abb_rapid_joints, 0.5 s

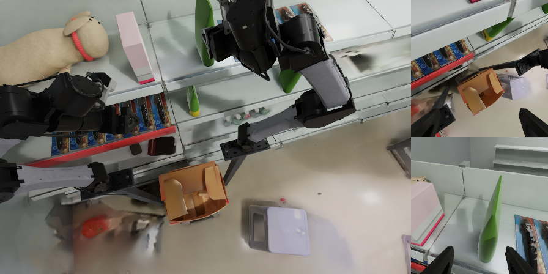R joints 69 55 100 -72 52 20, 180 -193 478, 92 24 -30, 26 -96 3, 61. L joints -77 60 89 -86 -11 -50, 82 107 322, 31 -45 -84, -45 -85 28, 92. Camera -233 -52 816, 37 -10 -92, -27 -96 0
T_ROB_R: MoveAbsJ [69.1,55.3,100.4,-72.4,51.6,20.5], vmax, fine, tool0;
T_ROB_R: g_MoveTo 60.8;
T_ROB_L: MoveAbsJ [-76.8,60.3,88.6,-86.3,-10.8,-49.5], vmax, fine, tool0;
T_ROB_L: g_MoveTo 92.0;

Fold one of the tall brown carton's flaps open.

T_ROB_R: MoveAbsJ [69.4,54.8,100.6,-72.0,52.3,21.2], vmax, fine, tool0;
T_ROB_R: g_MoveTo 59.9;
T_ROB_L: MoveAbsJ [-88.5,66.9,81.2,-83.7,-13.8,-62.9], vmax, fine, tool0;
